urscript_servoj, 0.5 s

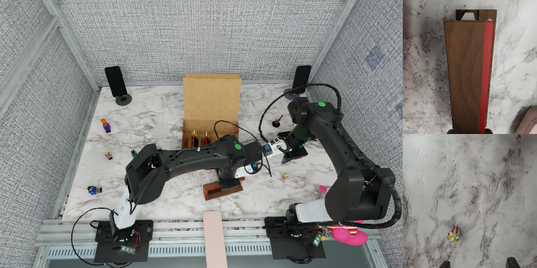R joints 2 80 69 -81 -10 -103, 217 -270 145, -5 16 -99, 97 25 -1, 39. L joints -68 118 99 -72 0 8, 145 -60 82, -1 2 -100, -97 -24 0, 18. Camera -144 30 856, 55 -1 -84, -2 -100 0
servoj([0.0280, 1.4036, 1.1982, -1.4075, -0.1711, -1.8054]) # right
rq_move(154) # right
servoj([-1.1918, 2.0677, 1.7317, -1.2535, 0.0011, 0.1324]) # left
rq_move(207) # left

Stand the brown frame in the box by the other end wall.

rq_move(151) # right
servoj([-1.1829, 2.0360, 1.6976, -1.2610, 0.0028, 0.1417]) # left
rq_move(162) # left
